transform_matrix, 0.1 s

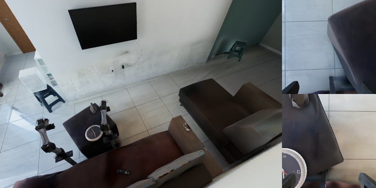R 267 -352 302, 45 2 -89, 1 -100 -2, 92. L 284 341 302, 48 -4 -88, -3 -100 3, 87. Camera -919 -391 1834, 62 -27 -74, -40 -92 0
right matrix: 0.893 0.006 0.449 0.267 -0.004 -1.000 0.021 -0.352 0.449 -0.021 -0.893 0.302; gripper: 0.092
left matrix: 0.878 -0.034 0.477 0.284 -0.016 -0.999 -0.042 0.341 0.478 0.030 -0.878 0.302; gripper: 0.087

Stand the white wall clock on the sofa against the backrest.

left matrix: 0.862 -0.158 0.482 0.321 -0.046 -0.971 -0.235 0.282 0.505 0.180 -0.844 0.278; gripper: 0.086
